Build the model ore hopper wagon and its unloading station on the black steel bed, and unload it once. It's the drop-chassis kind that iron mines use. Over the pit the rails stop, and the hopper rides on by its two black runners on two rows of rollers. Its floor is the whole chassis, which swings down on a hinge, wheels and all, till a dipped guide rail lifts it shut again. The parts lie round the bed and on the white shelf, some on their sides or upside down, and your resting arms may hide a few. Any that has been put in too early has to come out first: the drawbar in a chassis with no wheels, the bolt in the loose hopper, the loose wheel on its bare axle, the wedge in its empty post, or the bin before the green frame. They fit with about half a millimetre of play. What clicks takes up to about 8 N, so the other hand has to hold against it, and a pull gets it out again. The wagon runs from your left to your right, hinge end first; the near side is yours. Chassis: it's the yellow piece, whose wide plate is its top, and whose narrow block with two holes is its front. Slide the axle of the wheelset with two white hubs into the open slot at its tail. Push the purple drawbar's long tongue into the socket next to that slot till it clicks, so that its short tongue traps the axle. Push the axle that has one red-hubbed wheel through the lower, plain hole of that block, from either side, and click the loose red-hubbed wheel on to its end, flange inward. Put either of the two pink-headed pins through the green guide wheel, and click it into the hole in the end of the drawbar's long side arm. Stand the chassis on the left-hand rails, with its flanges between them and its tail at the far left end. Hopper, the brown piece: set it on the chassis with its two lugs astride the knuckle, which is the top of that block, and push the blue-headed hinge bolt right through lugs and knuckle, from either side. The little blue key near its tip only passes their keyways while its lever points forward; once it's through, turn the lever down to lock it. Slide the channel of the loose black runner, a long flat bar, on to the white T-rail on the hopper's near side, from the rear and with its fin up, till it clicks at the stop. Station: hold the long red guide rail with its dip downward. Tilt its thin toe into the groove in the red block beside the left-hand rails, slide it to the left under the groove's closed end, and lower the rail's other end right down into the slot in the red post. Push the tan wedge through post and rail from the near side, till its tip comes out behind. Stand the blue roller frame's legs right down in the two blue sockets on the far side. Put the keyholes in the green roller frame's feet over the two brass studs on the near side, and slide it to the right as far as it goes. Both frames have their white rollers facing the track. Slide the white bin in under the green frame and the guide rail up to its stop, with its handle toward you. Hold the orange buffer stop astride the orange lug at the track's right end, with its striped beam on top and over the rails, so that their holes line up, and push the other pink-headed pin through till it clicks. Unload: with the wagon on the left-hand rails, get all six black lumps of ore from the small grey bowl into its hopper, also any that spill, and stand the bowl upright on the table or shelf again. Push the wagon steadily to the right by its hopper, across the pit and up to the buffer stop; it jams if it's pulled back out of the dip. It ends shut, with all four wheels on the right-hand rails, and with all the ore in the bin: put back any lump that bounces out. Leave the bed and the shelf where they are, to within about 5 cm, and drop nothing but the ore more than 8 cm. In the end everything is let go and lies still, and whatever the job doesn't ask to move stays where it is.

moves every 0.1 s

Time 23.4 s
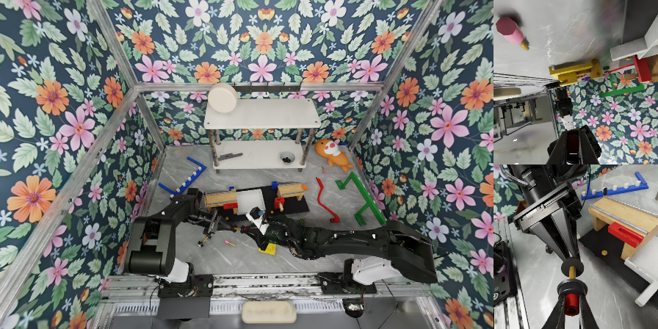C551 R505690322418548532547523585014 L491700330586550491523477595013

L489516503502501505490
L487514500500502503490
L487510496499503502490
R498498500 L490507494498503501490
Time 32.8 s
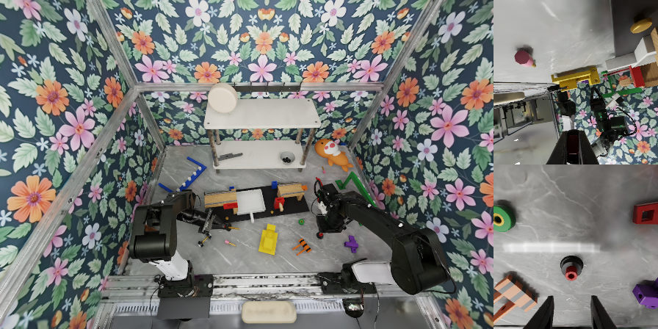C551 R589712330500600497600500502035 L485703332587549491523477594013

R498497504
R499498502
hold
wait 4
R488496498499507499500
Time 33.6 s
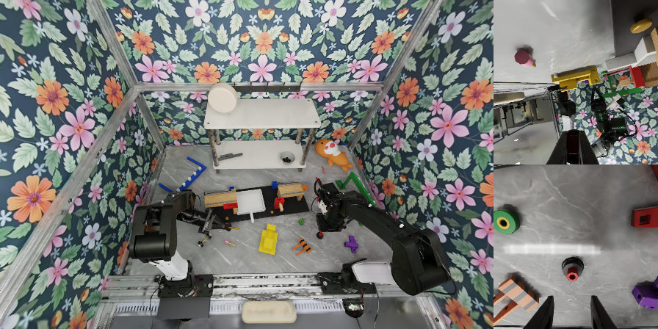C551 R589712331500600498600500502035 L485703332587549491523477594013

R477493496498515498500
R465490498498517498500
R462490500497517497500
R469494500497516497500
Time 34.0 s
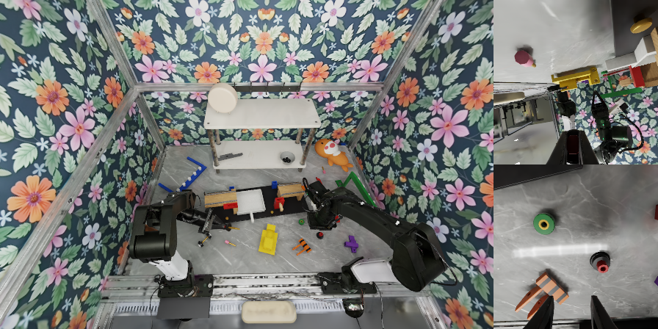C551 R577707332499600499600501494035 L485703332587549491523477594013

R469495500498515497500
R467496499498514497500
R466497500499512497500
R464499499500511498522
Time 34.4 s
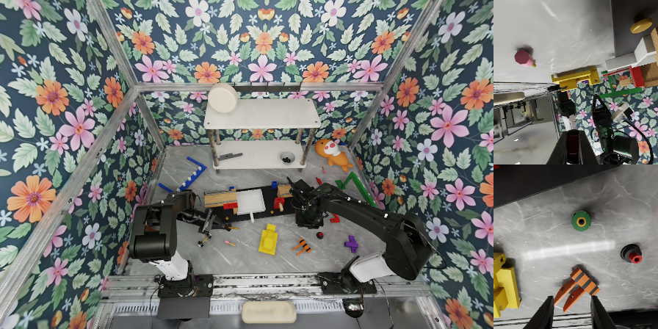C551 R565704332499600499599501486040 L485703332587549491523477594013

R464501497500512498522
R464502497500511498513
R463504495501511498500
R462506493501511498500
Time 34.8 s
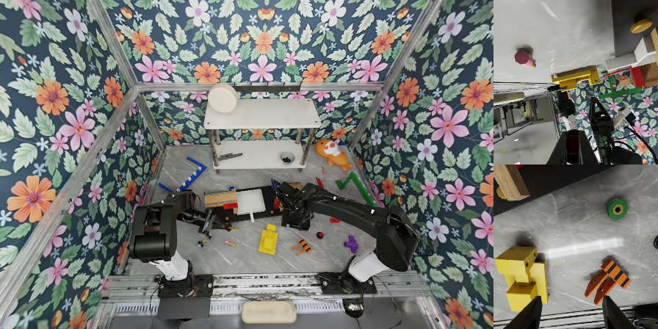C551 R552704330498600499598502481057 L485703332587549491523477594013

R464507492501510498500
R465509491501509498500
R469510491501509498500
R473511492501508498500
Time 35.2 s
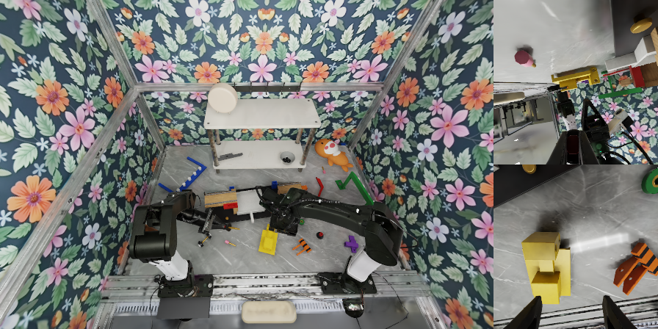C551 R540705326499600499597501476057 L485703332587549491523477594013

R477510494502507499500
R481509496502505499500
R485508497502502498500
R487508498
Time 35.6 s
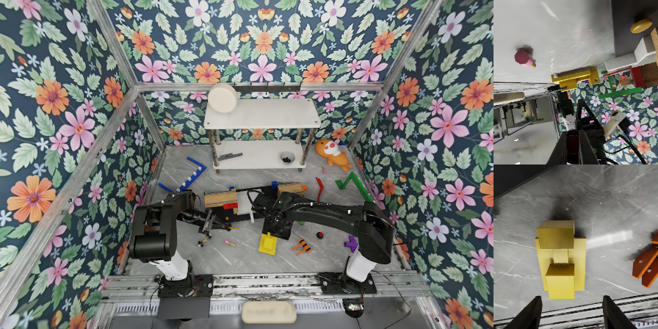C551 R534706323498600499597501475057 L485703332587549491523477594013

R489508499502500498500
R491509499
R491508499501500498500
R491508499
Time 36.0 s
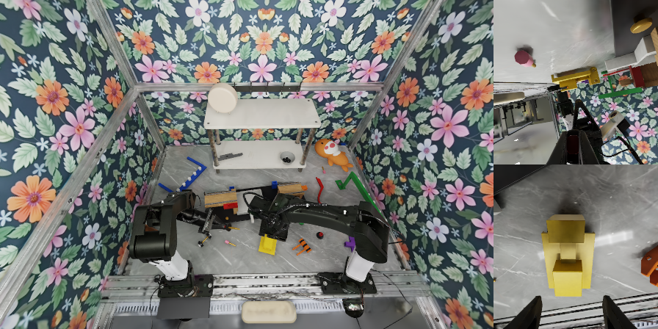C551 R532706322498600499597501476057 L485703332587549491523477594013

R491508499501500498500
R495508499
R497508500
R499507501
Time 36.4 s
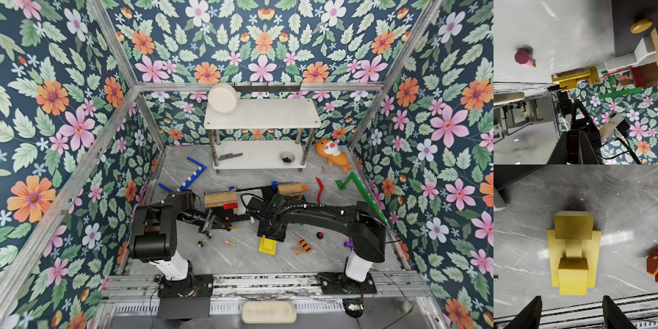C551 R530706321498600499597501477057 L485703332587549491523477594013

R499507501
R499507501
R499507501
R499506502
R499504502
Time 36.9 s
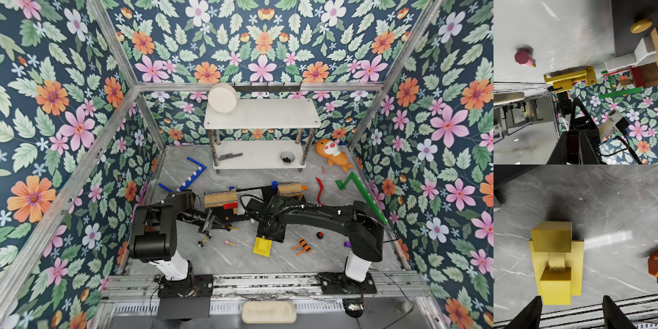C551 R530708321500600499597500476057 L485703332587549491523477594013

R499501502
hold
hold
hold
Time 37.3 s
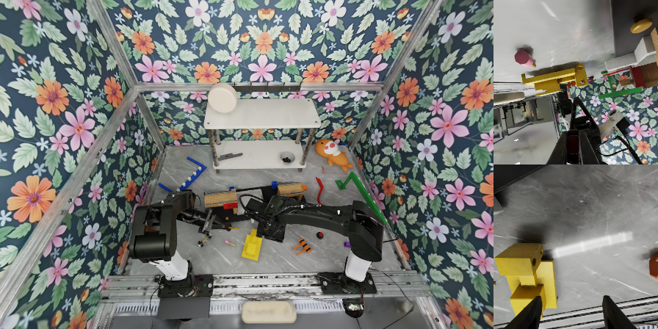C551 R530708322500600500597500476057 L485703332587549491523477594013

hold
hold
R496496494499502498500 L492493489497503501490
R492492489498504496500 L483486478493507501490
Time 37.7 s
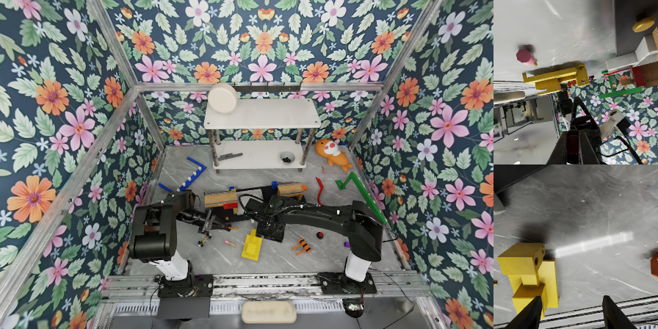C551 R528707321500600500597500475057 L484702331587549490523478595013

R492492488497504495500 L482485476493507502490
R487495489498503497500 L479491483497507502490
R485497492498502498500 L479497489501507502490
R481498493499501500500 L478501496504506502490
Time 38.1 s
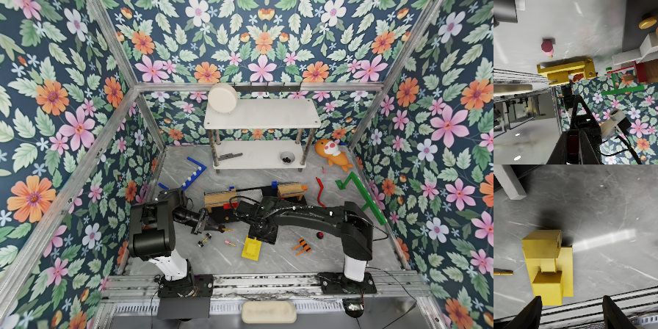C551 R521705319500600500597500474057 L478700329587549488525480595013

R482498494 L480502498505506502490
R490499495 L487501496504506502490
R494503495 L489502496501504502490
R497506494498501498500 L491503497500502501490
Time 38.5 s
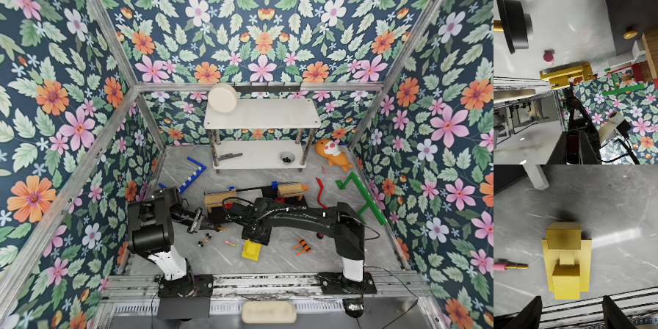C551 R515705318498600500597502474057 L474701331586550489526476593013

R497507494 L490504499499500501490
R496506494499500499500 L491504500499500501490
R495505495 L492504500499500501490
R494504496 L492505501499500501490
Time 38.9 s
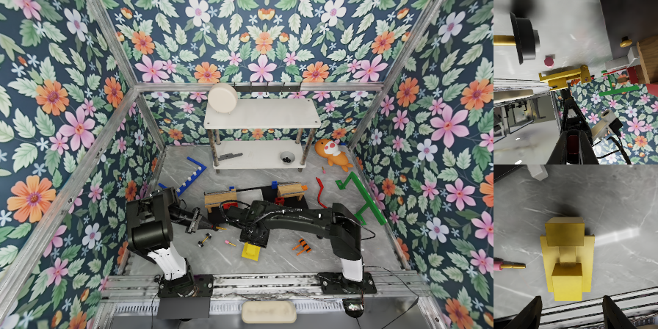C551 R514707316500600500597500474057 L472702331587549491523477595013

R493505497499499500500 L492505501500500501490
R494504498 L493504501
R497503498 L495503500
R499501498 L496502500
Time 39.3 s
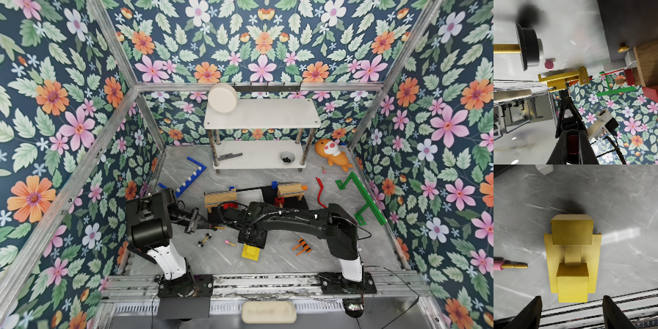C551 R512709316500600500597500475057 L471703332587548492521477595013

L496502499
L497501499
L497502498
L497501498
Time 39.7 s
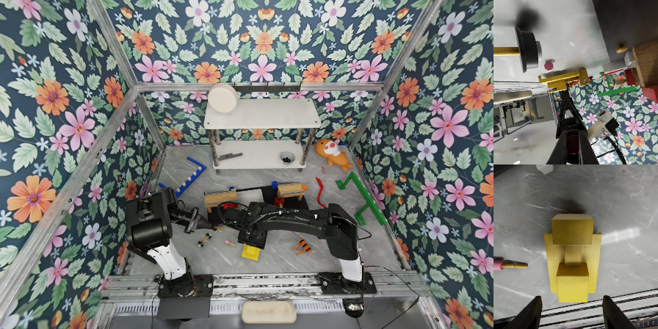C551 R512709316500600500597500475057 L471703332587549492522476595013

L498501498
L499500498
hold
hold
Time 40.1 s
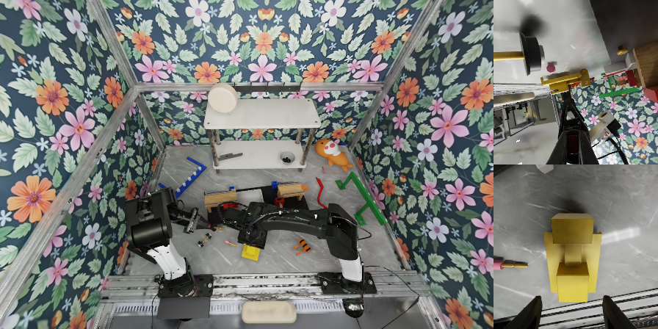C551 R512709316500600499597500475057 L470703332586550491524476594013

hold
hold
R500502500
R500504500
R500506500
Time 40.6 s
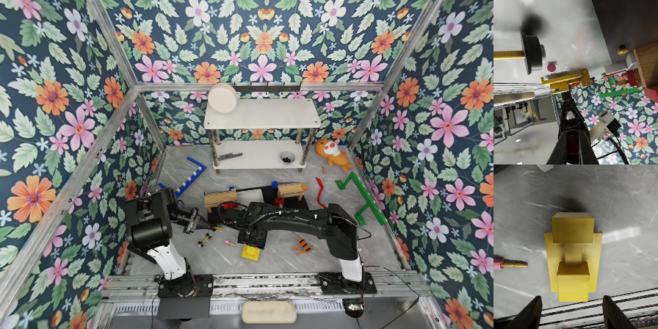C551 R512709316500600499597500475057 L470703332586550491524476594013

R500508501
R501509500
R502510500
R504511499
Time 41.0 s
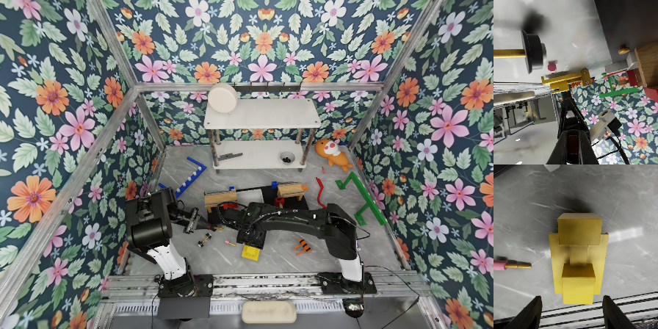C551 R511710316498600500597502475057 L470703332586550491524476594013

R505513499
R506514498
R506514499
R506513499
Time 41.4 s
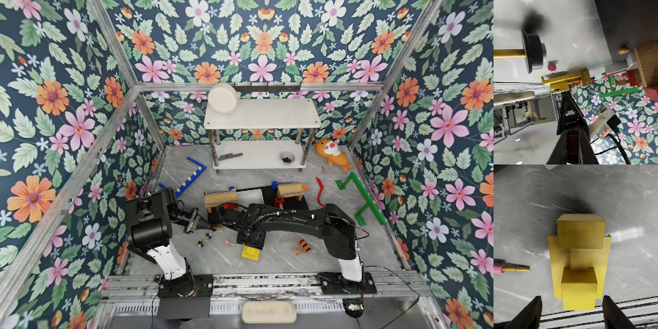C551 R511712316498600500597502475057 L470703332586550491524476594013

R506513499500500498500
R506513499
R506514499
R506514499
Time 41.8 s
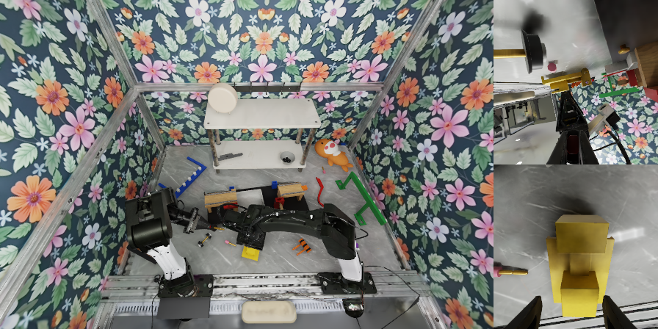C551 R511713316498600500597502475057 L470703332586550491524476594013

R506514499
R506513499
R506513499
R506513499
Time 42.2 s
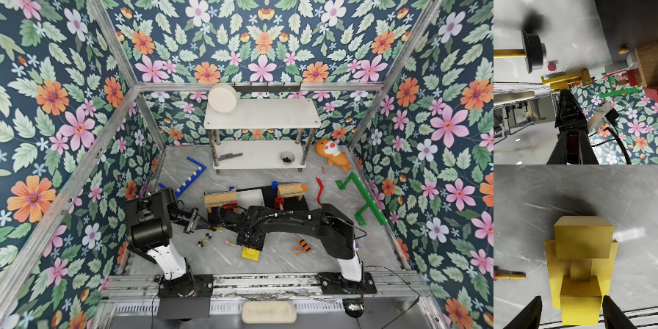C551 R511715316498600500597502475057 L470703332586550491524476594013

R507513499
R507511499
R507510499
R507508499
